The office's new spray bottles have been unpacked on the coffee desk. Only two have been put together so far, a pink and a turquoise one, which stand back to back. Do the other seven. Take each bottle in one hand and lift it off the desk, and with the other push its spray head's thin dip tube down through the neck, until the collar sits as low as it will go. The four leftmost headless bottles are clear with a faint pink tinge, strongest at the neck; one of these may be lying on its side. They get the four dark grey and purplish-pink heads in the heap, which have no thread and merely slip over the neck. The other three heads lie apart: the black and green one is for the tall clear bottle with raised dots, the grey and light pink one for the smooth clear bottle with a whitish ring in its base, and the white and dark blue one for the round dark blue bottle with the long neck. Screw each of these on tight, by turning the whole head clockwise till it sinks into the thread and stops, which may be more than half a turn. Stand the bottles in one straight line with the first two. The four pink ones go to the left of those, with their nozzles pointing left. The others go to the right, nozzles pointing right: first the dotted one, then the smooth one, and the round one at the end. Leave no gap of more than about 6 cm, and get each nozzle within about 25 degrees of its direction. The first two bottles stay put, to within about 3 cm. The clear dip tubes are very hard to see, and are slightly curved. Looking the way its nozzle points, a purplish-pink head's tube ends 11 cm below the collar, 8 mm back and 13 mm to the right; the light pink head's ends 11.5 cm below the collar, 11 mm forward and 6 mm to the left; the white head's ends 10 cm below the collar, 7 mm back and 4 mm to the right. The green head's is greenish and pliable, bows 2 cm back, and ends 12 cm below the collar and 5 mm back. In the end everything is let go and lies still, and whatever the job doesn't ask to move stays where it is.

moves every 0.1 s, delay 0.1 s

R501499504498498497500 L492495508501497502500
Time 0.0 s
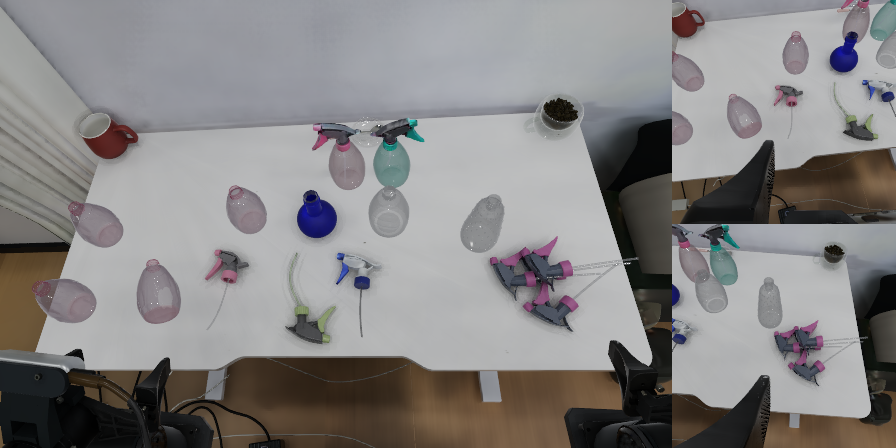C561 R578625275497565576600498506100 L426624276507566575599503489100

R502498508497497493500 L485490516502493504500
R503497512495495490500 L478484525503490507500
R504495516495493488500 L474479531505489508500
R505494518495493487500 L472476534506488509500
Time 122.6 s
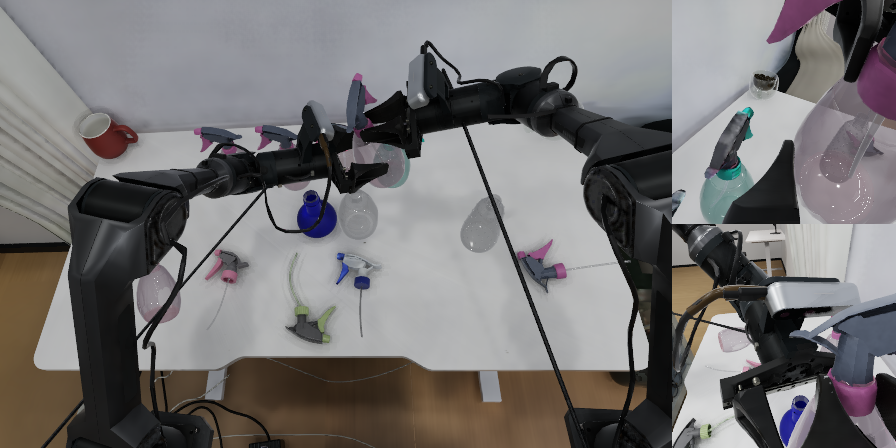C561 R501635365405530508510506599031 L506650365594521526530480407075

R503499500500500500517
R506497501
R520492500 L496500495500498500490
R532487499 L492500491500496500490
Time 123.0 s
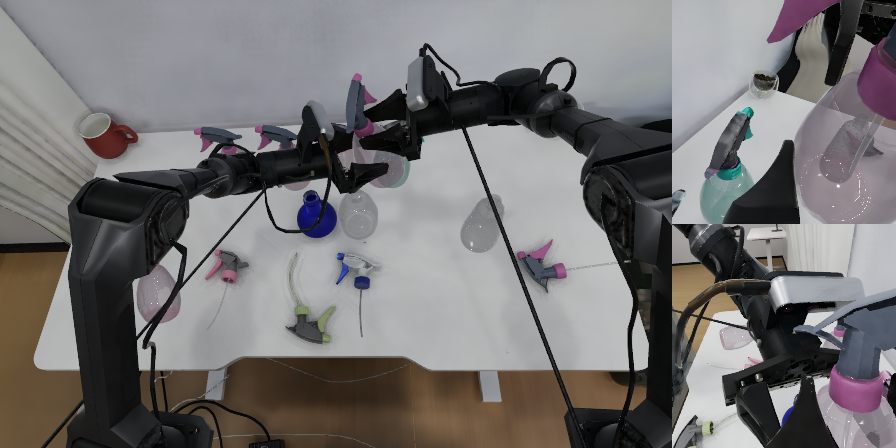C561 R501636364405531507509506599050 L506650365594521526530480407075

R533486500 L492500491500496500490
R534487499501500498500 L480503492500492502490
R533489495501499495500 L468505492500488503490
R532491493501499494500 L462507492500486503490
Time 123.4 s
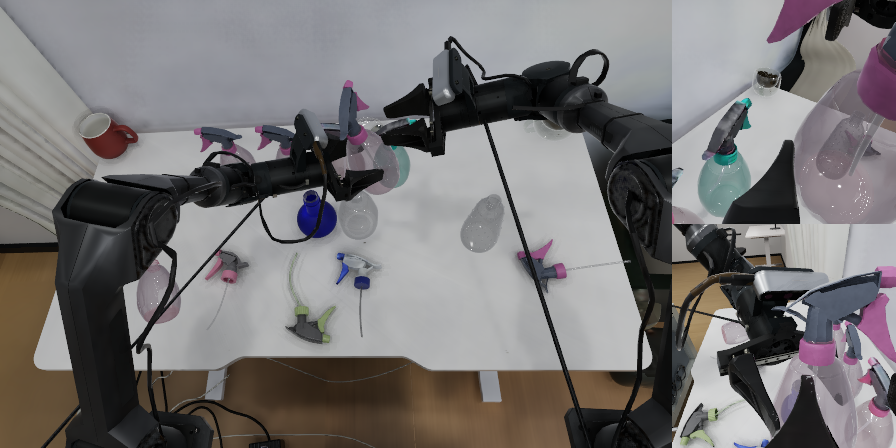C561 R510633364406533507510506599050 L502650361592522531536478409075

R531496492501499492500 L458510496499484503490
R530502491501499491500 L457511500499484504490
R528505490501499490500 L457511501499484504490
R527507490501499489500 L457512503499484504490
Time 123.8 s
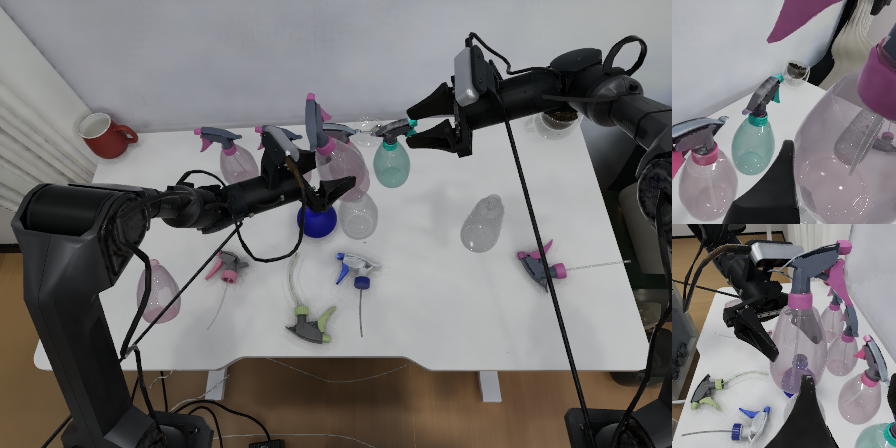C561 R519633360410543506509504600050 L488653360585525546552477418075

R527508490501499489500 L456513503499483504490
R526509492501499489500 L457513504499484504490
R526510493501500489500 L456513505499484504490
R526511493501500489500 L456512505499484504490
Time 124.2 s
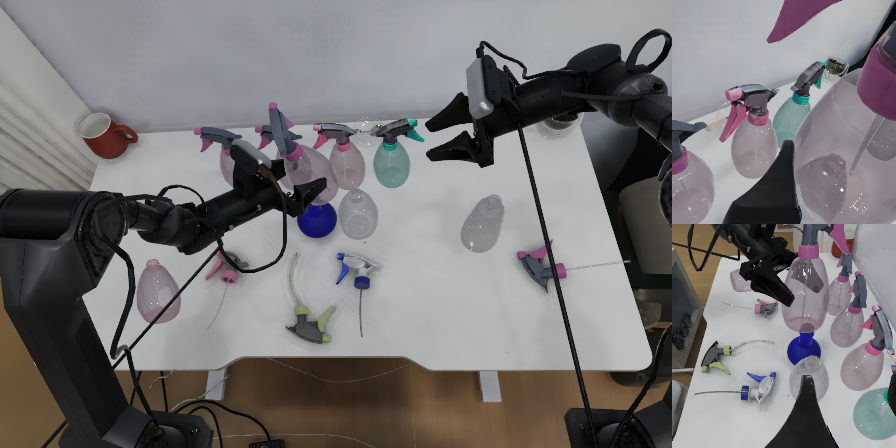C561 R527636356416554504506502600050 L474657361574529561567477430075

R526511494501500489500 L457512505499484504490
R526512494501501488500 L457513505499484504490
R526513494501501488500 L457513506498484504490
R526513494501501488500 L456513506498484504490
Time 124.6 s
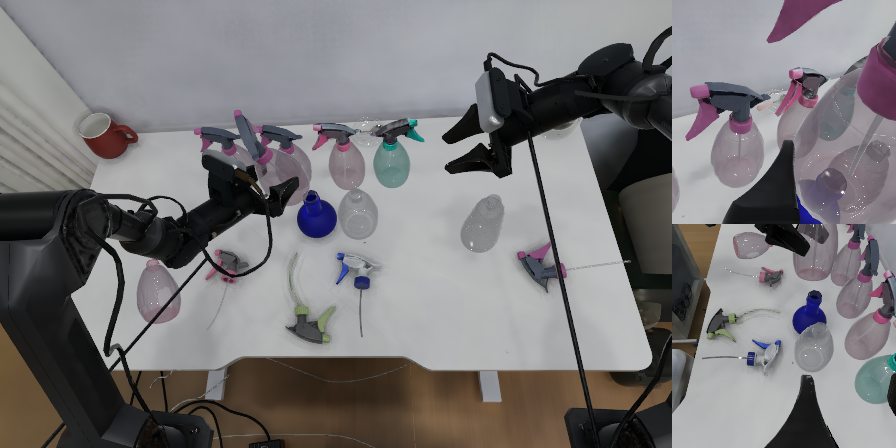C561 R534641353424565503504501600050 L460660364560532573580478444075

R526513494502501488500 L456514506498484504490
R526513494502501488500 L456516506498484505490
R526513494502500489500 L456517506497484505490
R525514495502500489500 L457520506496484504490
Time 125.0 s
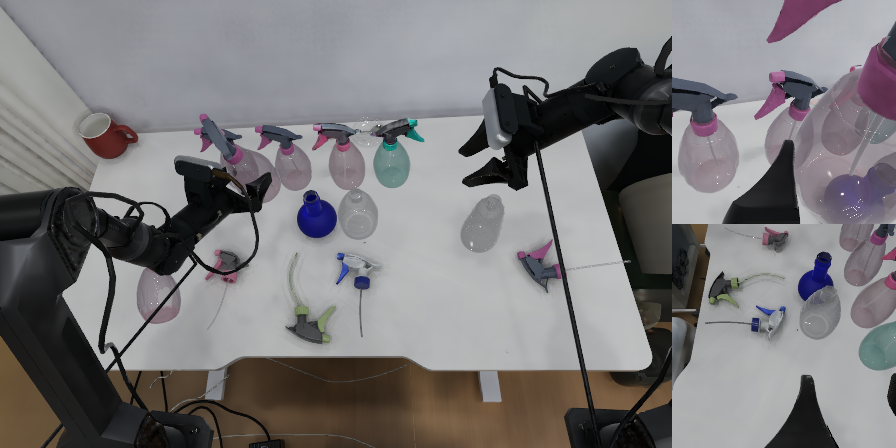C561 R541645349434575502503500600050 L445662367544535583590480461075

R525514495502500488500 L457521505496484504490
R525514494502501488500 L457521505496485504490
R519509497501501492500 L471515503497490503490
R519509497501501492500 L471514505497490503490
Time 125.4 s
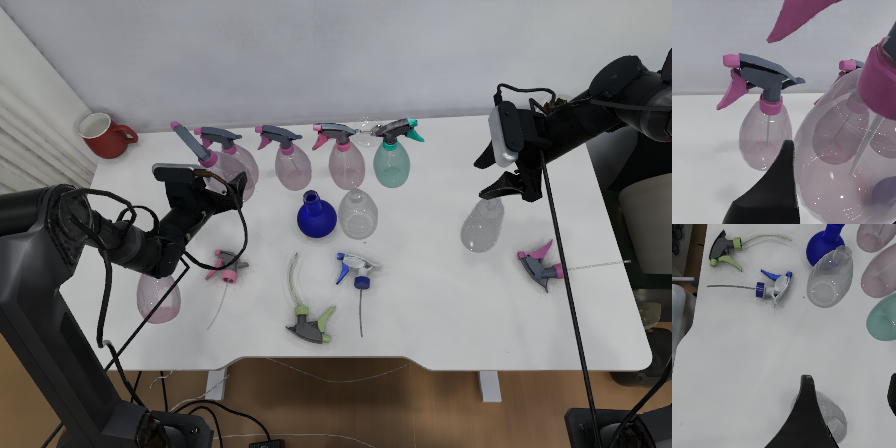C561 R547650346444583502501498600050 L431667369527538588596482479075

R520511497501501491500 L467514508497488503490
R523514495502501490500 L460516510497486504490
R518510497502501493500 L470514507498490503490
R519510497502501492500 L470514507498490503490
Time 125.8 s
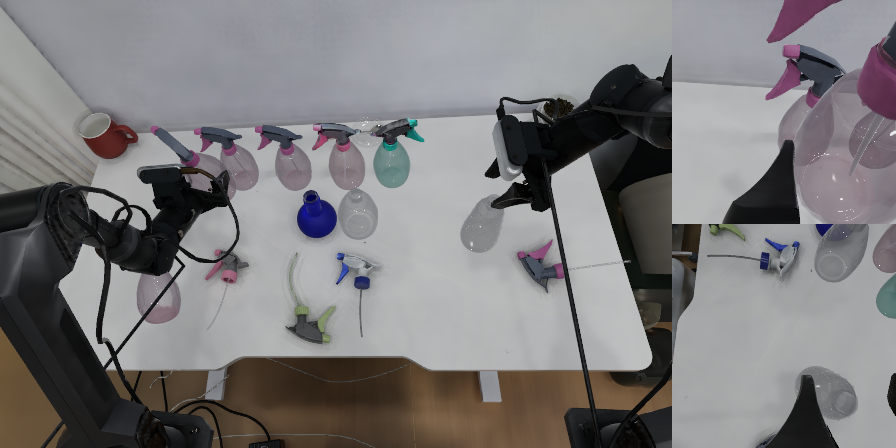C561 R552654343453588502500498600050 L420670372513541590598484493075

R521511497502501491500 L467515508498488503490
R523513495502501489500 L460516510497486504490
R518510497501501492500 L470513507497490503490
R518510497501501492500 L469514508497490503490
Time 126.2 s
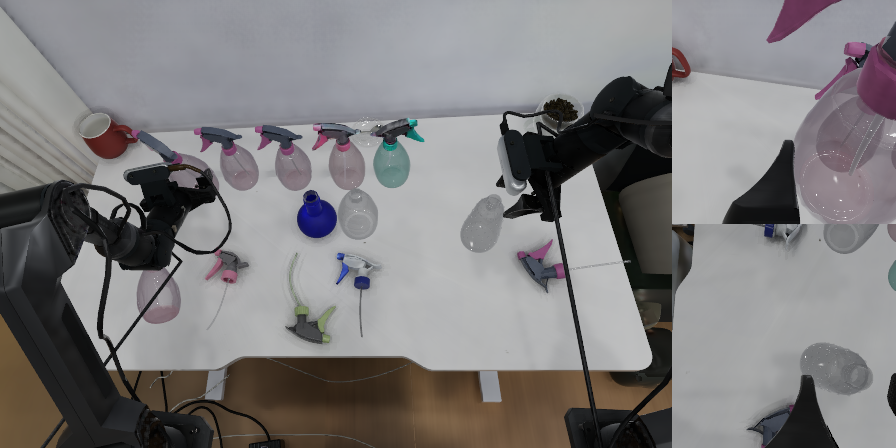C561 R558658341462592502498497600050 L409674375499542591599486507075

R519512496501501491500 L467515510497489503490
R521515494502501490500 L461517512497486503490
R517511496502501492500 L470514508497489503490
R517511497502500492500 L470515509497489503490
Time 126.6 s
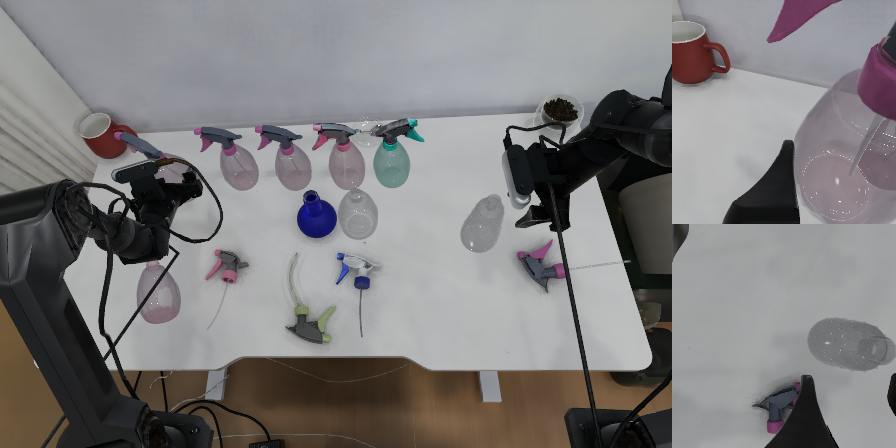C561 R563663338471596502497497600050 L399677379486544589597489521075

R518512497502500491500 L467516511497489503490
R520515495502500489500 L461517513497487503490
R516511496501501492500 L469514509497490502490
R516511497502500492500 L470514510497490502490
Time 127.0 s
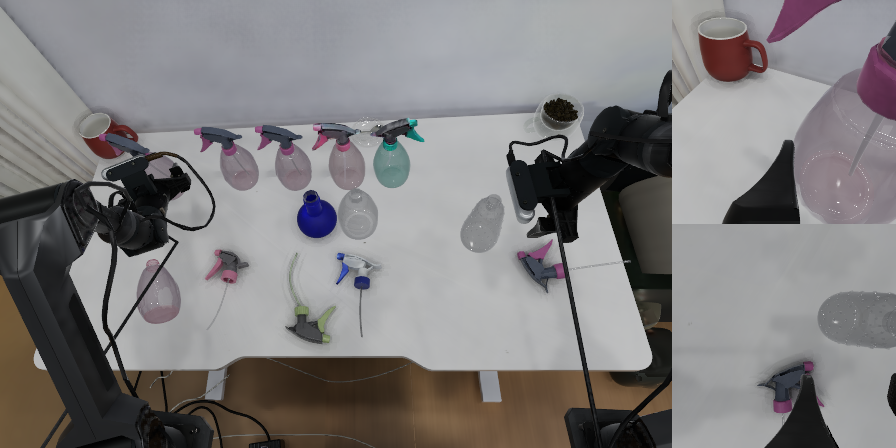C561 R568667336481598502496497600050 L388681383473545585593491535075

R517513497502500491500 L468516513497489503490
R519516494502500490500 L464518516497488503490
R516513497502500492500 L472515511497491503490
R516514496502500491500 L473516514497491502490
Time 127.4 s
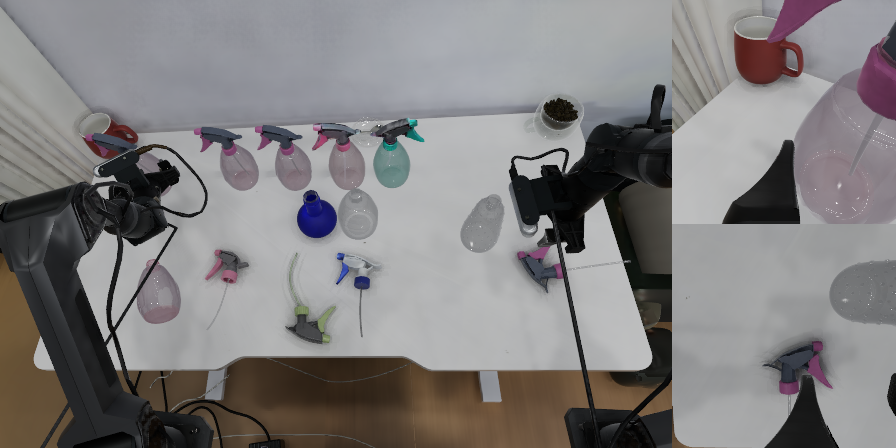C561 R573671333491600503495497600050 L377685388461545580588494547075

R517517496502500490500 L472517518497491502490
R520521494501500489500 L468518523497490502490
R515517496500500492500 L476515516497492502490
R517520494500500491500 L482517514497495502490
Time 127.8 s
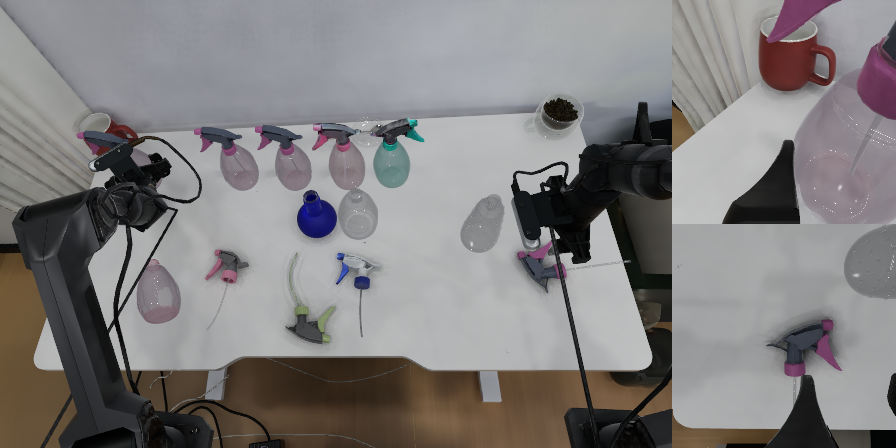C561 R579676331502600505494496600050 L368689394451545574582496557075

R519523494501500490500 L487519515497497501490
R520525493501500490500 L490519516497498501490
R514519495501500493500 L493515510497499501490
R511516497500500495500 L497511505
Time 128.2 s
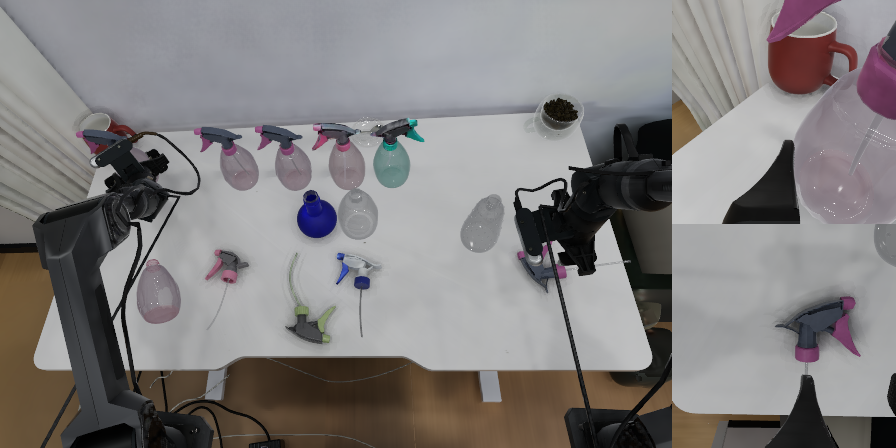C561 R584682329513599505493496600050 L364694399447546571579497561075

R509515499500500496500 L499509502
R508516498500500496500 L500508501
R507515498 L501507501
R506513498500500498500 L501506501
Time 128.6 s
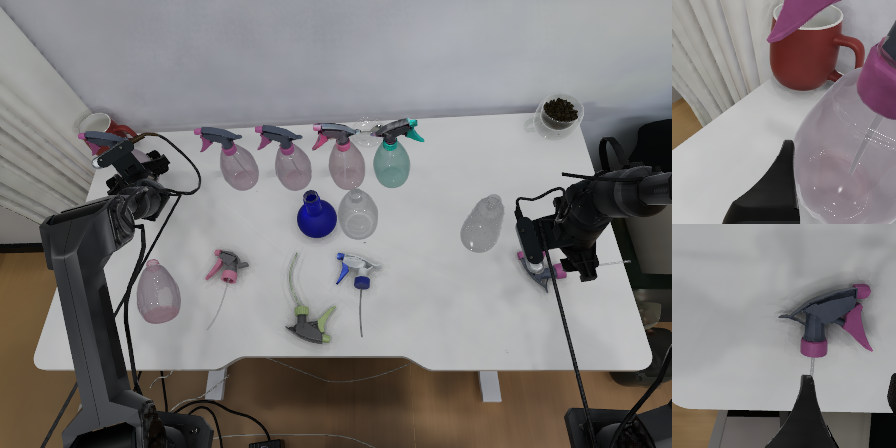C561 R587686328518598506492496600050 L363696399446547570578498562075

R505511498500500498500 L501505502
R506511498 L500505502
R505510498500501498500 L500504502
R504509498 L501504501
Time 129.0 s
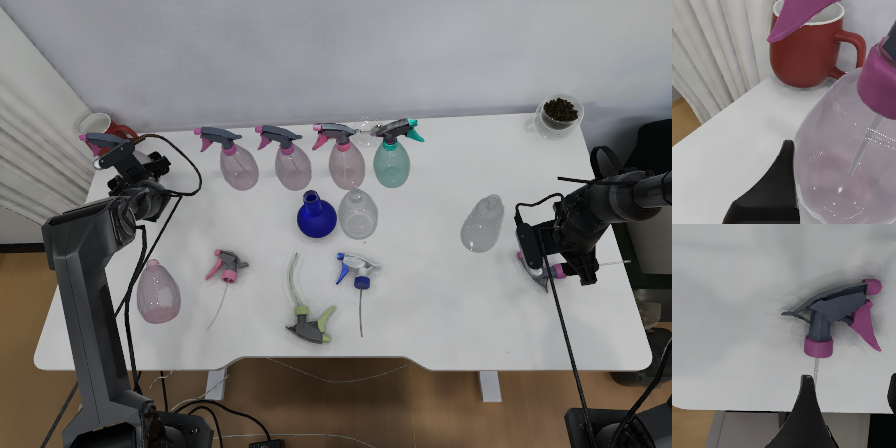C561 R588689328520598506491495599050 L363697399446547570578498562075

R503508498 L501504501
R502507499 L501503501
R502505499 L500503501
R502504499 L500502501
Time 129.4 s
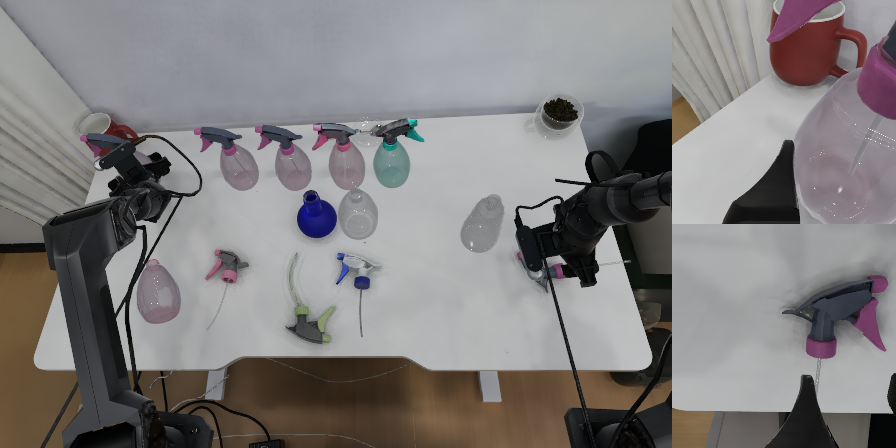C561 R589690327521598507491495599050 L363698399446547570578498562075

R501504499 L501502501
R501504499
R501503499
hold
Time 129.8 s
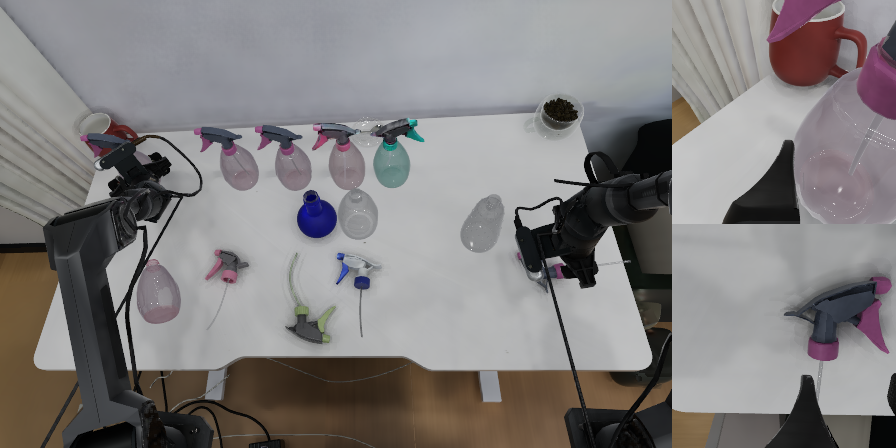C561 R589691327521598506491496600050 L363698400446547570579498562075

hold
hold
hold
L500501500500500500519
